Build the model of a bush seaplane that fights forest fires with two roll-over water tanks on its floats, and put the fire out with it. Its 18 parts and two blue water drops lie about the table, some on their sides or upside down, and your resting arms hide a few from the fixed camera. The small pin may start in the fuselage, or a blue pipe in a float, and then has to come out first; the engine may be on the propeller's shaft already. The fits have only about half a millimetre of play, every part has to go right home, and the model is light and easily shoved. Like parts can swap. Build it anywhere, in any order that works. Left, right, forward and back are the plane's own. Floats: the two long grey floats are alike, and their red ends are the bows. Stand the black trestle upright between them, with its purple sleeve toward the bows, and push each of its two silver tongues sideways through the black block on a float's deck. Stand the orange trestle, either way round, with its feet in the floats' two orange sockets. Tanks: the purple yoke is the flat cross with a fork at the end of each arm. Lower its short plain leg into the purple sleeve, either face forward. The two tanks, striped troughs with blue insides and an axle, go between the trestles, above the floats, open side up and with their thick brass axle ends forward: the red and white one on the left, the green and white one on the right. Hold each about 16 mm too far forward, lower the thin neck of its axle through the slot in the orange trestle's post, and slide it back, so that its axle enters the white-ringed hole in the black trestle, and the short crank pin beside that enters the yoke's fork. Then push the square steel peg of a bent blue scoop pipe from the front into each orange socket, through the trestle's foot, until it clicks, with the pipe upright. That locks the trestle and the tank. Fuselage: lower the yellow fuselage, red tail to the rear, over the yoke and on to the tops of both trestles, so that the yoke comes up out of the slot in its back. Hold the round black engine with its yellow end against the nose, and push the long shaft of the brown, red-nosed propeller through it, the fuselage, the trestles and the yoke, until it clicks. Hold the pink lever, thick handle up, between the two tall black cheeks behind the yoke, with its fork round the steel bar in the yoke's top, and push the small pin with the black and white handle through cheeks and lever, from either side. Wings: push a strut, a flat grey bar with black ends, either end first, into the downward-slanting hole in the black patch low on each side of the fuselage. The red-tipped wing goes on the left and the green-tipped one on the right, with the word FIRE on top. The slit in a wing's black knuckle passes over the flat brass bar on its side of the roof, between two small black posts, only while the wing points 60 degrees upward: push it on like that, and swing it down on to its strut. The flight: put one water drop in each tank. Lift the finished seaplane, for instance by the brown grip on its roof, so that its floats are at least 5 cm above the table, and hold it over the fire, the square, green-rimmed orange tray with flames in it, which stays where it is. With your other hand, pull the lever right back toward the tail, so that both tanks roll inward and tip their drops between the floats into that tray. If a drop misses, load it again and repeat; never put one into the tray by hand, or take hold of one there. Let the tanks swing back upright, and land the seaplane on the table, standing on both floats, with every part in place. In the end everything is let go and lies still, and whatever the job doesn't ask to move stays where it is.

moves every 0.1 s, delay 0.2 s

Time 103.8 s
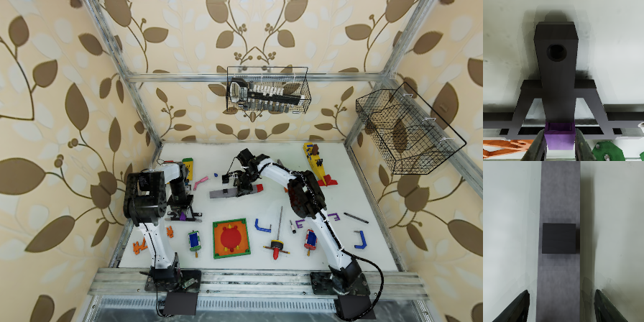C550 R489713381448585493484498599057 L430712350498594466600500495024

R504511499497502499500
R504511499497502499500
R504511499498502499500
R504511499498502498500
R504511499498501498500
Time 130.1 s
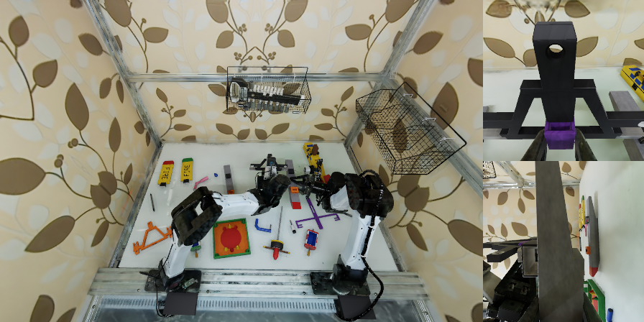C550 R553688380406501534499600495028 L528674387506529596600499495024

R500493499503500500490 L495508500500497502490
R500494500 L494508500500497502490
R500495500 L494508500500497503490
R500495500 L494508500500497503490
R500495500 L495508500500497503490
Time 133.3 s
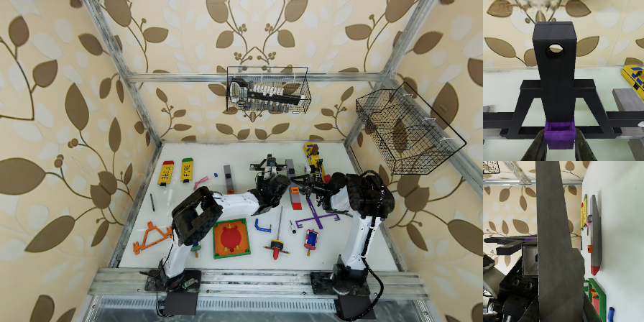C550 R553687379406500534499600498028 L527675387505529596600499495024

L496506500500498502490
L496506500499498502490
L496505500
L496506500
L496505500
L496505500
L496505500
L496505500
L496505500
L496505500
L497504500
L498503500
L499502500
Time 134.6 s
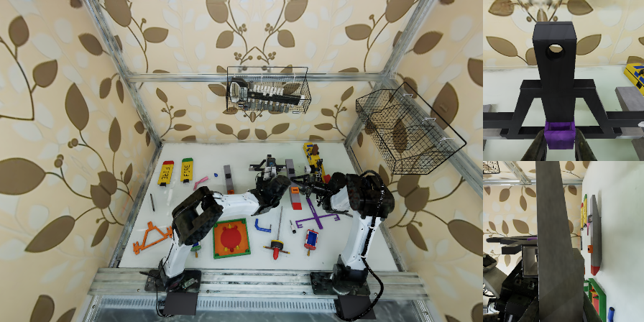C550 R553687379406500534499600498028 L527676386504529596600501496024

L499502500
L499502500
L499502500
hold
hold
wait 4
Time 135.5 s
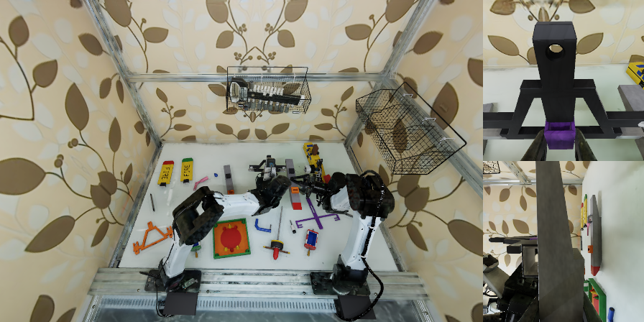C550 R553686379406500534499600498028 L526677387502529596600501497024

R497499500
R495498499
R494498499500501500490
R492498499
R491497498
R492497497
R495497497
R497498497
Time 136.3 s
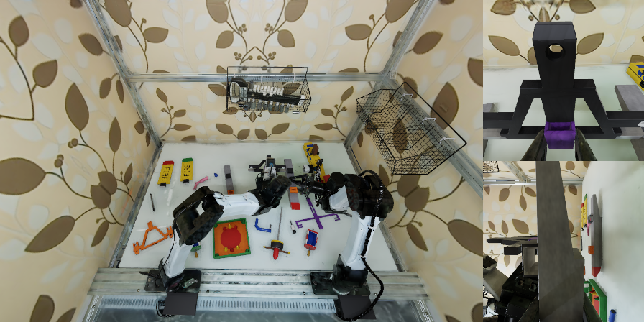C550 R551686380406500534499600498028 L526677387502529596600501497024

R498499497
R498500497
R498500497
R498500497
R498500497
R498500497
R498500497
R498500497
R499499498
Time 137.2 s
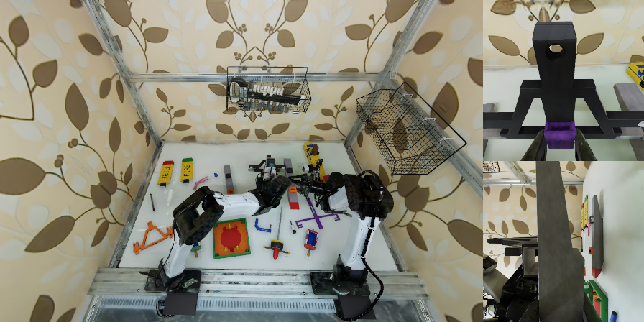C550 R550686379406500534499600498028 L526677387502529596600501497024

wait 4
R499500500
R499500501
R498500501
R498500501
R498500501
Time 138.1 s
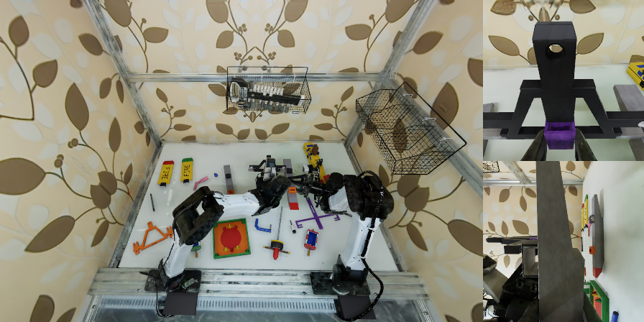C550 R550686379406500535499600498028 L526677387502529596600501497024

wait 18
R499501500
R497501501
R496500501
R495500501
R497501501
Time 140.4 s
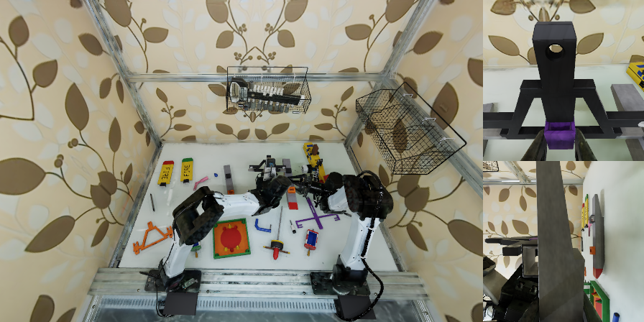C550 R549685379406500534499600498028 L526677387502529596600501497024

hold
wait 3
R499501500
R497501501500501499490
R493501501
R491500501
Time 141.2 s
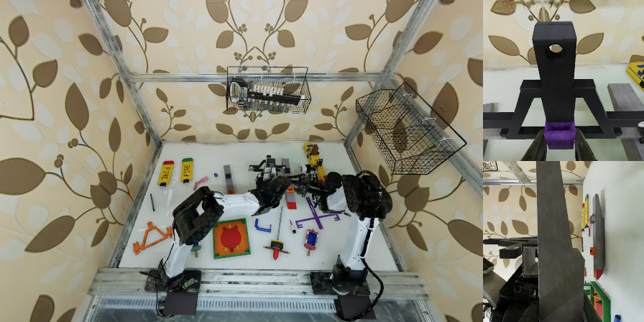C550 R547686380406500535499600498028 L526677387502529596600501497024

R493499501
R493499500
R494499501
R493498500
R493498500
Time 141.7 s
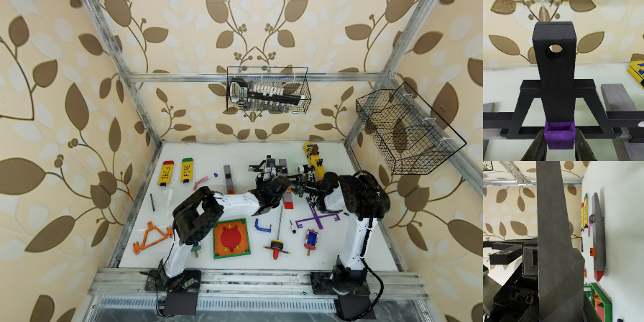C550 R544686380406501535500600497028 L526677386502530595600502497024

R494498500 L501498501
R497498500 L500498501
R499499500
L501498500
hold
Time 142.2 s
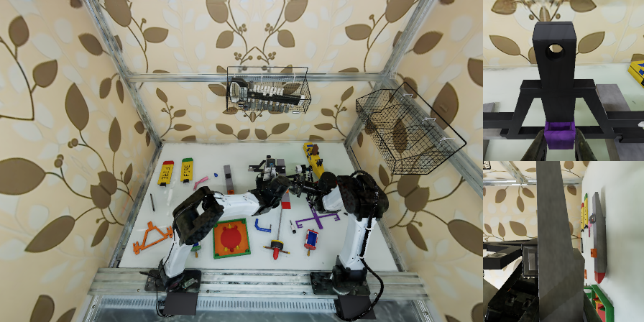C550 R542686380406501535500600497028 L526677386502530595600502498024

L501498501
L501498500
hold
L501498500
L501498500
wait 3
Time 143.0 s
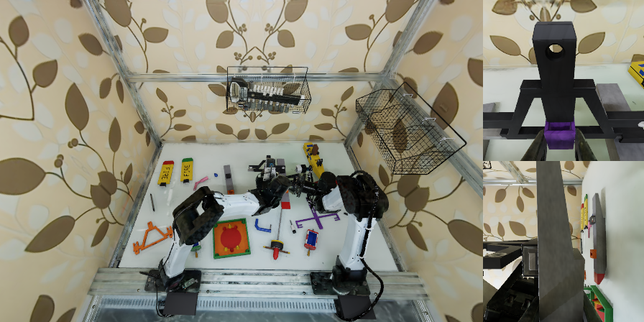C550 R542686380407501536500600498028 L526677386501529596600502498024

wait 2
L501500500500500499516
L501500500500500499516
L500499497500500500514
L498500494
L497500485
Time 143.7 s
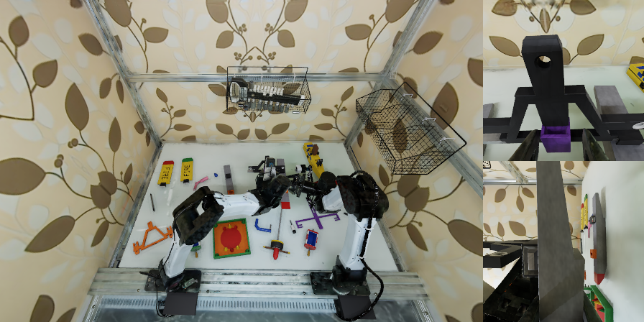C550 R542686380406501535500600498028 L526676387502529596600500498038

L495498476498499502500
L484495469495500503506
L475490465492500505506
L460490472489499505507
L451494481486498506500
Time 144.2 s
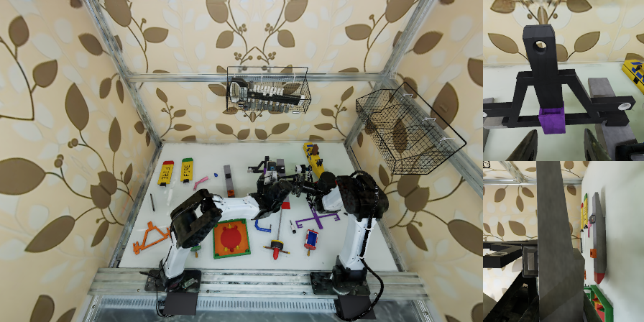C550 R542686380406501535500600498028 L527675380504530595600500496043

L452504487485498507500
L449517494482497508500
L447527497479497508500
L455527497481498508500
L455529497479497506500
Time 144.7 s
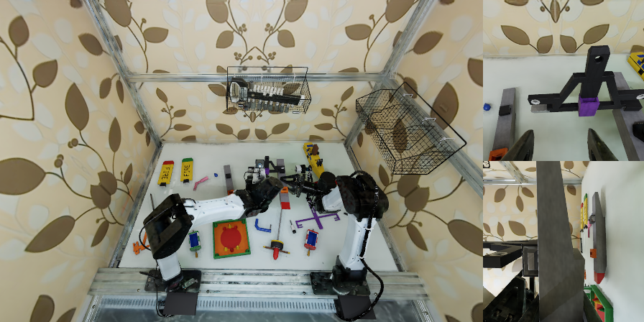C550 R542686380406501535500600497028 L512671375503544590600500496048

L456531496477497504500
L462527496480497504500
L459526494479495503507
L459525490477495501506
L458529495475493499508
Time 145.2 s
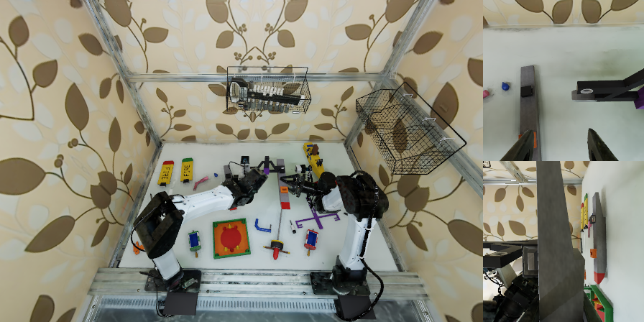C550 R542686380406501535500600498028 L500679378499561579600502500049

L459530500475492498505
L470534506478492497505
L480540508481494498500
L486544507482495500500
L489532501486497501500
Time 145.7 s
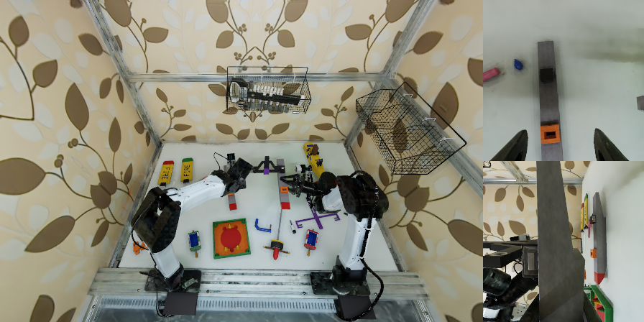C550 R542686380406501535500600498028 L487689382496579561600498510060

L490524501491498501500
L490519501493498501500
L489521502494497502500
L489522503494497503500
L490518502495498502500
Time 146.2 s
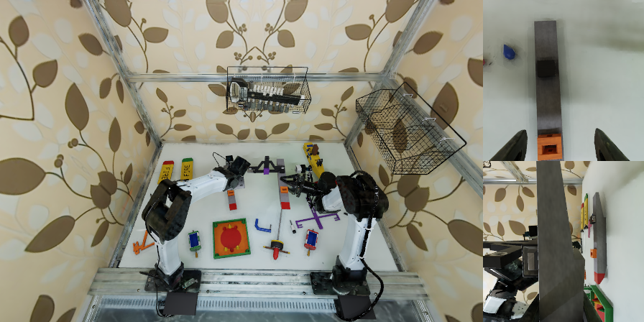C550 R542686380406501535500600498028 L486698385496585553599497512060

L491514503496498502500
L491512502497498502500
L490514500497498503500
L490515499496498504500
L489515498496498504500
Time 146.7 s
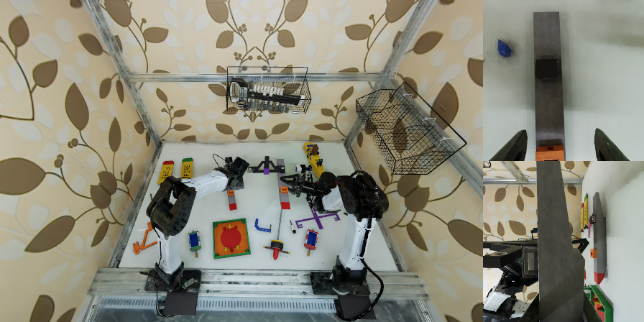C550 R542686380406501535500600498028 L486702386496585552599497513060

L488514497496498504500
L488510497496498504500
L489509496496498504500
L488509495496498504500
L489509495496499504500
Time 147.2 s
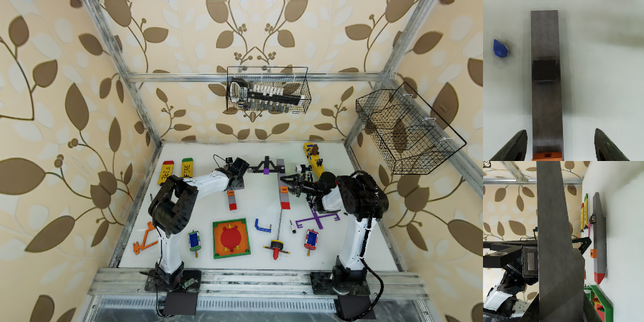C550 R542686380406501535500600498028 L486703387496585552599497513060

L489509495496499504500
L489509495496498504500
L488509495496498504500
L488509495496498504500
L488509495496499504500
L488509495496499504500
L488509495496498504500
L488510495496498504500
L488510495496498504500
L488510494496499504500
L488510494496499504500
L488510494495499504500
L488510493495498504500
L488510493495498505500
L488510493495498505500
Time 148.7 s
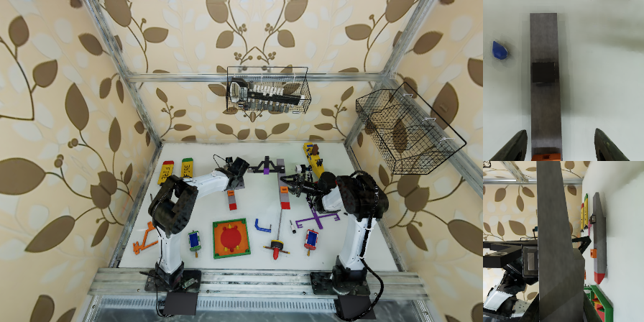C550 R542686380406501535500600498028 L486703387496585552599496513060

L488510493495499505500
L487510493495499505500
L488510493495499505500
L488510493495498505500
L487510493495498505500
L487510493495498505500
L488510493495499505500
L487510493495499505500
L487510493495499505500
L487510493495498505500
L487510493495498505500
L487510493495498505500
L488510493495499505500
L488510493495499505500
L488509494496499504500
L489508495496498504500
L489508495496498504500
L490508495496499504500
L490508495496499504500
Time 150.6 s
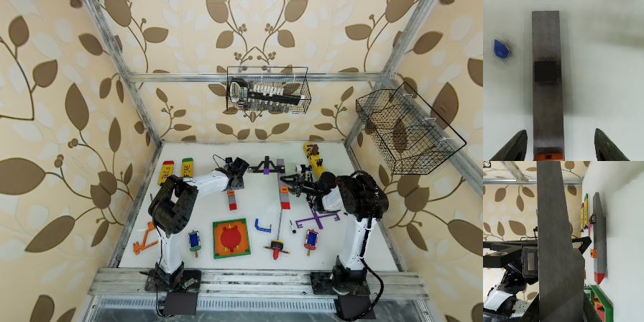C550 R542686380406501535500600498028 L485704387495586552599497514060

L490508495496499504500
L490508495496499504500
L490508495497499504500
L491507495497499504500
L492507495497499503500
L492506496497499503500
L492506496497499503500
L492506496497499503500
L493505496498499503500
L494505496498499503500
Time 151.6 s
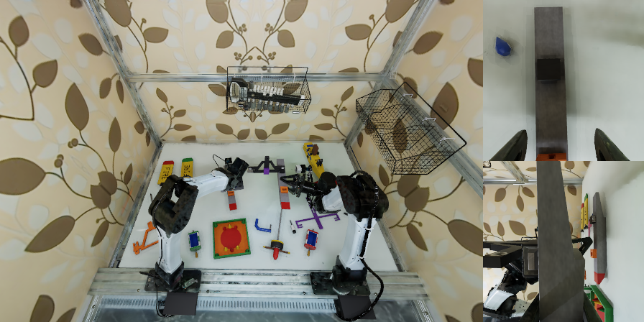C550 R542686380406501535500600498028 L484704387494586550599498514060

L494504497498499502500
L495504497
L495507500500499502500
L495510502501499501500
L495515504501498500500
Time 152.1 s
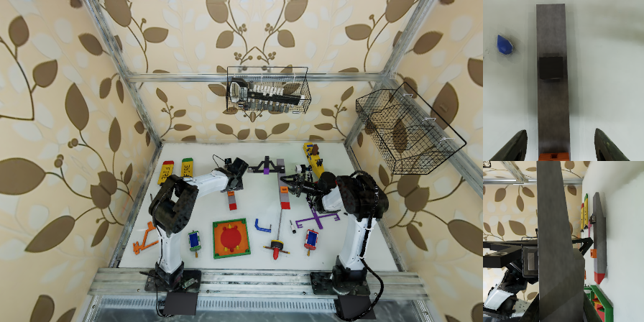C550 R542686380406501535500600498028 L484705386494587550599499514060

L493519505
L494519505501498500500
L495518503
L496514502
L497513501
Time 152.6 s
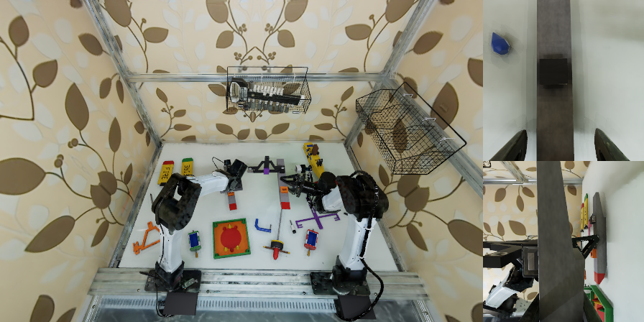C550 R542686380406501535500600498028 L483710388493586550599498516060

L496513501
L496511500
L496511499499499502500
L496511498
L496509498
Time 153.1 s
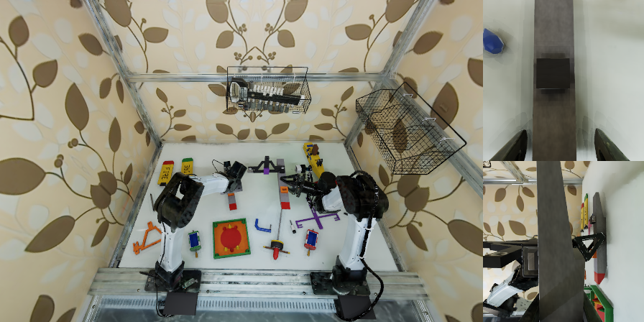C550 R542686380406501535500600498028 L483713389494586551599498516060

L496506499
L496503499
L496503499
L496504499
L496504498
L496504498
L496504498
L496504498
L496504498
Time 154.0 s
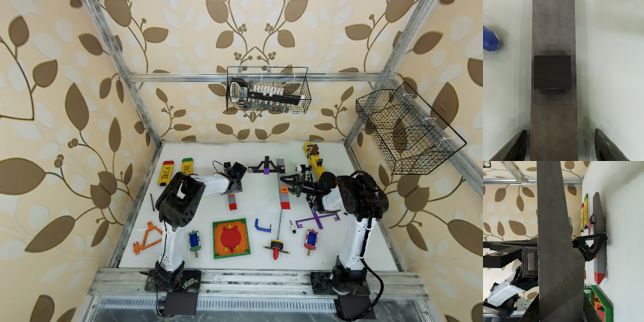C550 R542686380406501535500600498028 L483714389493586550599498516060

L496504498
L496504498
L496504498
L496504498499500502460
L496503498500500501460
L497502499500500501460
L497502499500500501467
L497502499500500501467
L497502499500500501467
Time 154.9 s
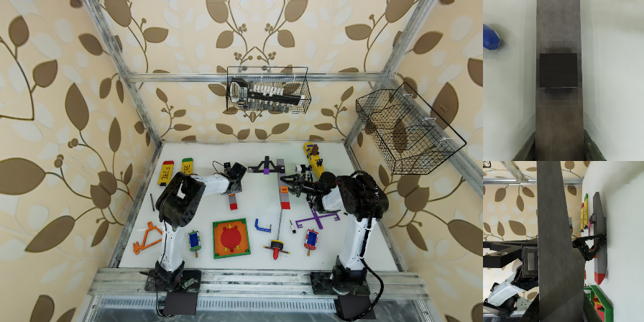C550 R542686380406501535500600498028 L482715389493586550599499517034

L497502499
L497502499
L497502499
L497502499
L497502499
L497502499
L497502499
L497502499
L497502499
L497502499
L497502499
L497502499
L497502499
R493500502 L497500497499500501490
R487500505500502500490 L496497496498500502490
R474501508 L496486493498500502490
R462502510 L497474489497500502490
R471502511 L497475490497500502490
R480505511 L501462488498503502490
R487510510497503500490 L506449489501506500490
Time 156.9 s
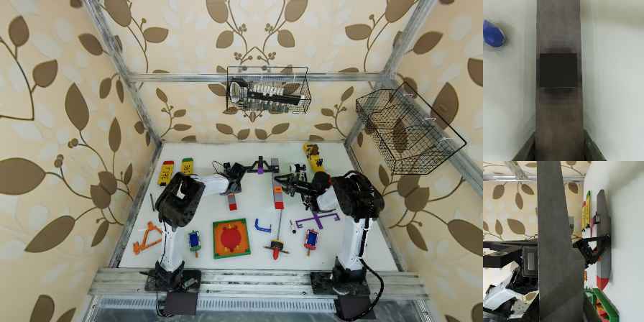C550 R533685380406500534500600500028 L481715387491587548599501517034

R488511510497502500490 L509442490502507499490
R490511508 L511440492504510498490
R493510506 L513447493503511498490
R497510505 L511457491501511498490
R498510505 L511462492501510497490
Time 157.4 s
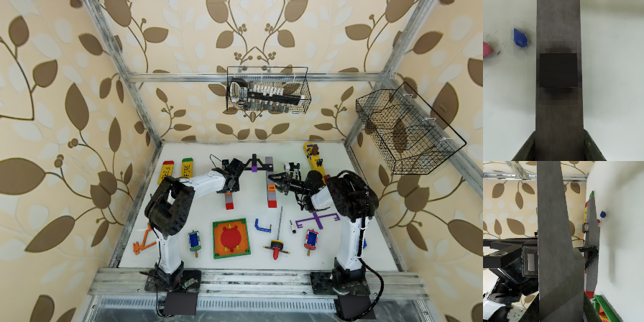C550 R528684381406500535500600501028 L480703383491588547599504512034

R498509505 L511465493501510497490
R498510504 L512467495502508496490
R498509504 L512468497503507496490
R498510504 L512469499504506495490
R498510504 L512467500504506495490
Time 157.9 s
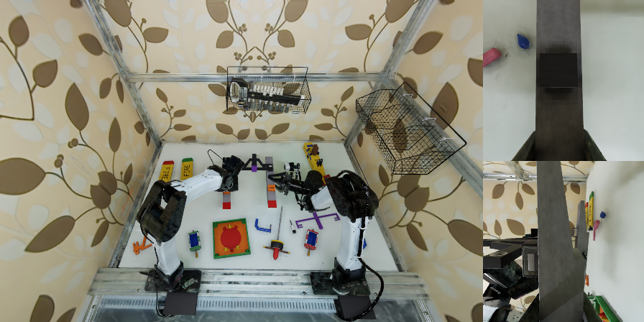C550 R528684381406500535500600501028 L480697380493588546600506504034

R497509504 L512466500505506495490
R498509504 L512467500505505495490
R498509504 L512469501505504495490
R497509504 L512473501504504495490
R497510504 L512475501504503495490
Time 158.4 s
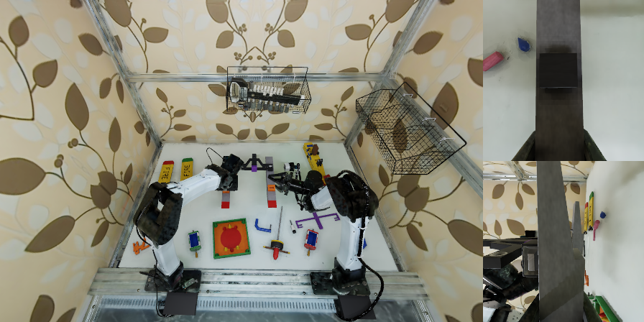C550 R528684381406500535500600501028 L480693379495588547600505500034

R497510504 L511475501504503495490
R498510504 L511475501504503495490
R497509504 L511475501504503495490
R497509504 L511475501504503495490
R497510504 L511475502504503495490
R497509504 L512475502504503495490
R498509504 L511477502504502495490
R497510504 L509483501503502496490
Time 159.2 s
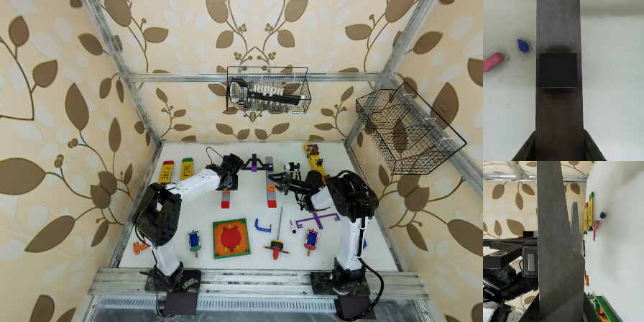C550 R528684381406500535500600501028 L480692379496588548600505499034

R497509504 L507486500502502497490
R497509504 L507486500502502497490
R497510504 L507486500502502497490
R498509504 L507486500502502497490
R497509504 L507486501502501497490
R497509504 L506487501502501497490
R497509504 L504490502502501497490
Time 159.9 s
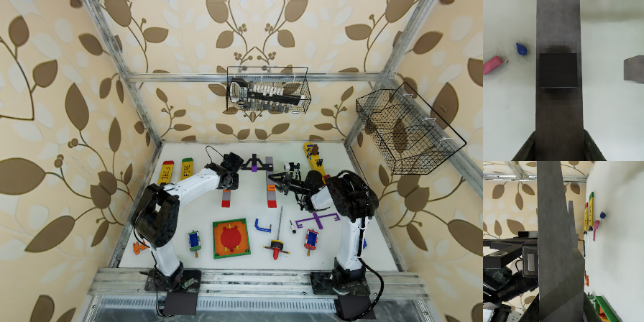C550 R528684381406500535500600501028 L481690379498587548600503498034

R497510504 L502495500
R497509504 L502496500
R498508503 L501497500
R499506503 L501497501
R498506503 L501497501
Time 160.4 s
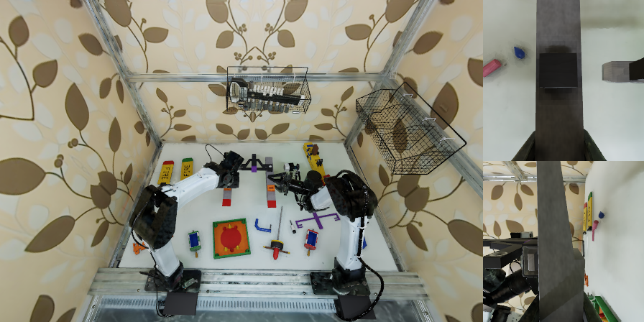C550 R528685382406500535500600500028 L483688380500587549600501497034

R498506503 L501497501
R499506503 L501497501
R498505503 L501497501
R498505503 L501497501
R498506503 L500497501
R499506503 L500498501
R498505503
R498506503
R499506503
R498506503
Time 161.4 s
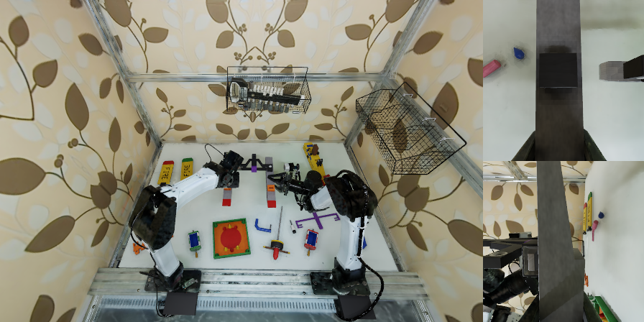C550 R528685382406500535500600500028 L483687380501587550600501497034

R498505503
R498505503
R498506503
R498506503
R499505503
R498505503
R498505503
R498505503
R499505503
R499505503
R499505502
R499505502
R499505502
R499505502
R499504502
R499504502
R499503501
R499503501
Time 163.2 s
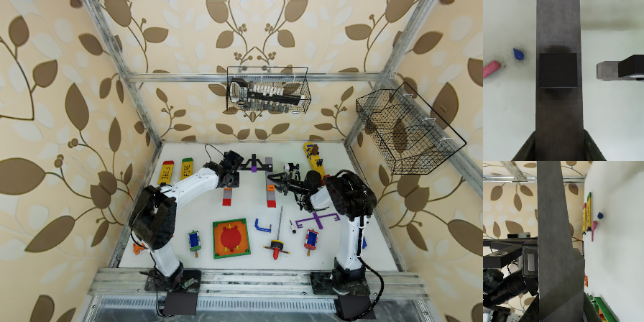C550 R528686382407501536500600499028 L483687380501587550600500497034

R499503501
R499503501
R499502501
R499502501
R499502500
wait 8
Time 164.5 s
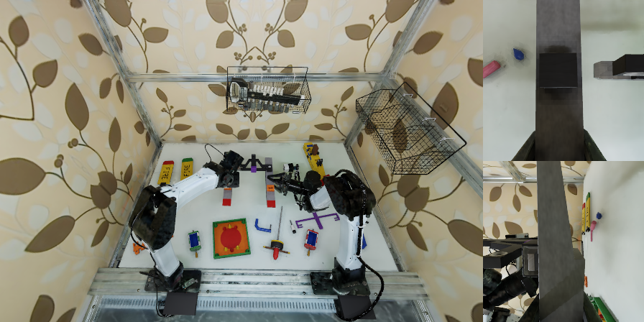C550 R528687382407501536500600499028 L483687380501586550600500497034

L501501502501501499490
L502502504502502498490
L504505505503503497490
L504508504503503496490
L503505503503502497490
L503502502502502497490
L503499502
L502499501
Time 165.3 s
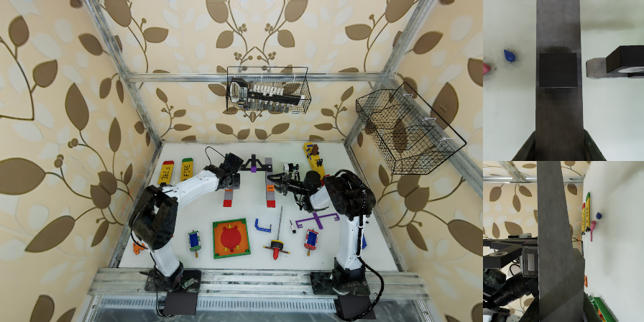C550 R528687382407501536500600499028 L485690380505585552600498493034

hold
hold
hold
hold
hold
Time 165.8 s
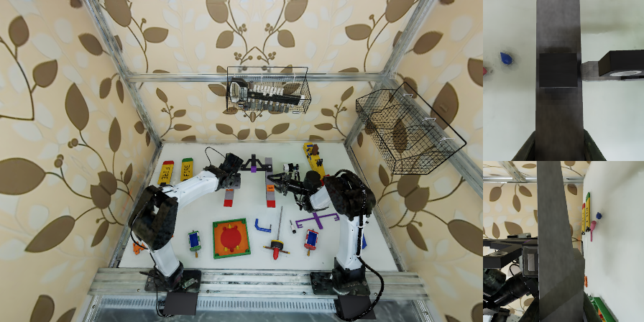C550 R528687382407501536500600499028 L485690381507585552600496492034

hold
hold
L500500500
L501501499499500501490
L502501499
L503501500
L503501500
L502501500
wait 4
L502501500498499501490
L504500500
L506501500
L507504499
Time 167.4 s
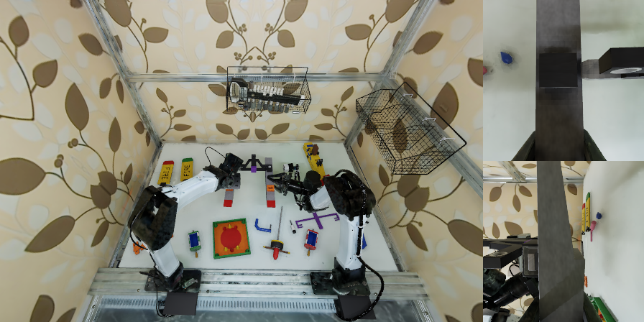C550 R528687382407501536500600499028 L485689380507585552600496492034

L505506499
L503505500
L501504502
L501504502
L501504502
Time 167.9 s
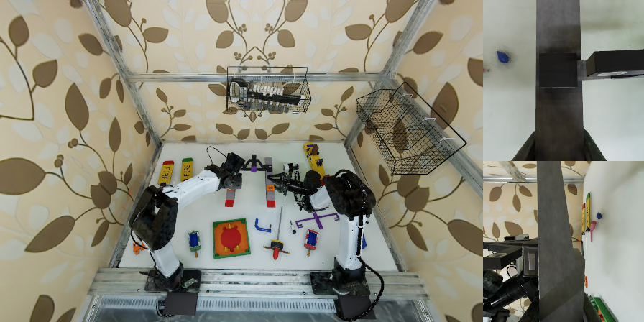C550 R528687382407501536500600499028 L487688380508585552600496492034

L501504502
L501504502
L501504502
L501504502
L501505502
L500504502
L500502501
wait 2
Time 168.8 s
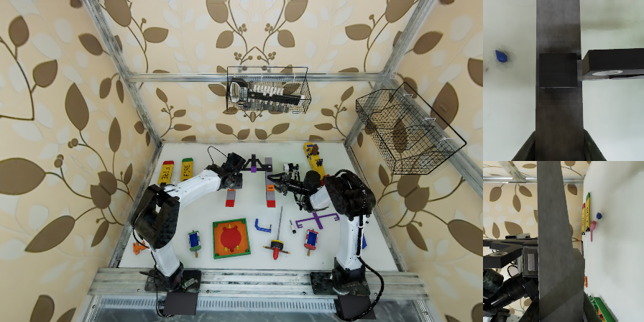C550 R528687382407501536500600499028 L487689380507586551600496492034

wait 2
L500501501
L501501500500499500490
L504501500
L507500499
L509500499
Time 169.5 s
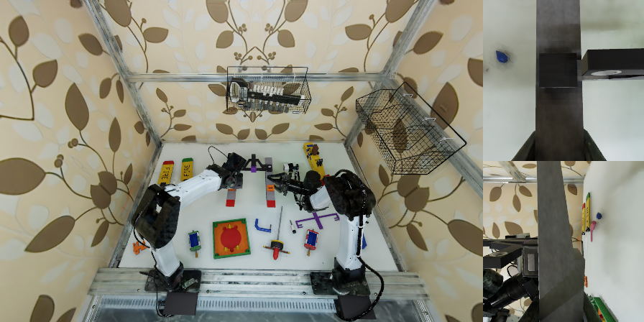C550 R528687382407501536500600499028 L488689380506586551600497493034

L509500499
L506500500
L505501500
L505501499
L505501499
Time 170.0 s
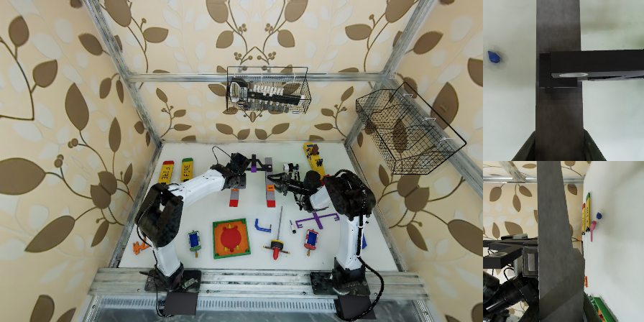C550 R528687382407501536500600499028 L491689380507586551600496493034

L504500499
L503500500
hold
hold
hold
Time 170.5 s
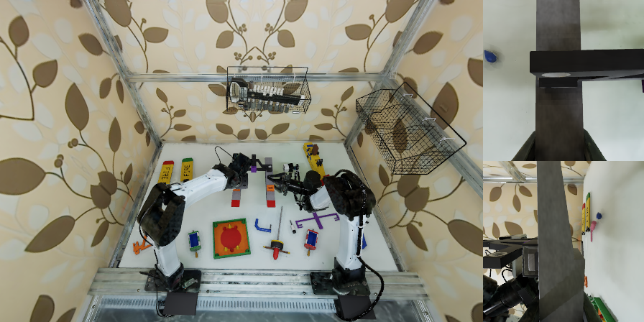C550 R528687382407501536500600499028 L493689380506586551600497494034

hold
R500500500500500500514
R500500500500500500513
R500500500500500500511
hold
hold
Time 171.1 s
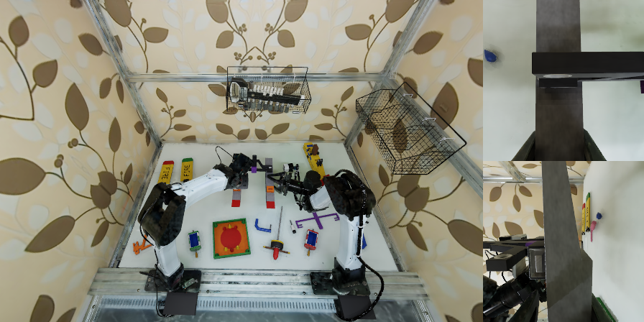C550 R528687382407501536500600499040 L493689380506586551600497494034

hold
R500500500500500500516
R500500500500500500516
R500500500500500500509
L501498501
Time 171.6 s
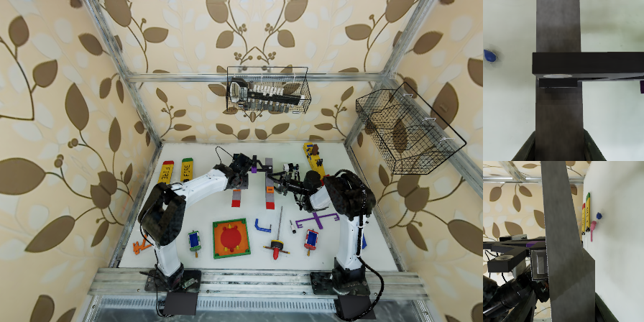C550 R528686382407501536500600499050 L493690380506586551600497494034

L501497502
L501498502
R500500500500500500517 L501498502
R500500500500500500517 L501498502
R500500500500500500509 L501498502
L501497502
